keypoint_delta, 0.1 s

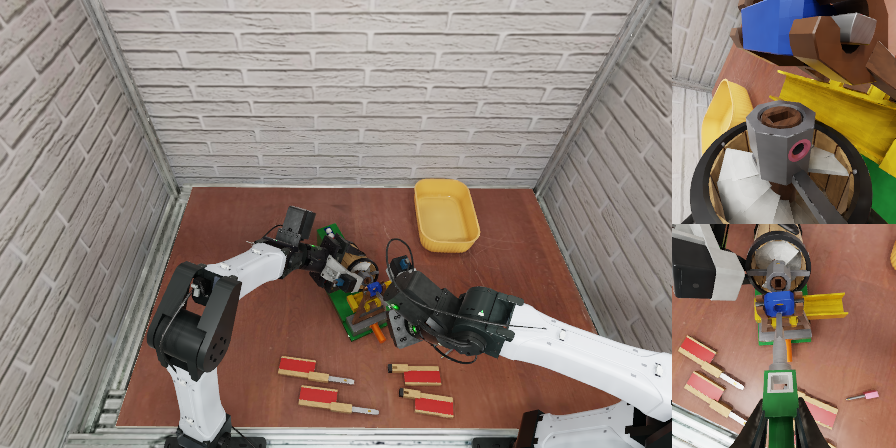R 124 693 338, -25 83 50, 93 6 35, 22. L 45 772 501, 83 54 15, -37 73 -57, 71. Camera 901, 0 77 63, 100 0 0

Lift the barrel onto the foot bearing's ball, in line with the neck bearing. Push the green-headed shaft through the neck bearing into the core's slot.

R500499502519501507478499492 L503501496513470529482530480
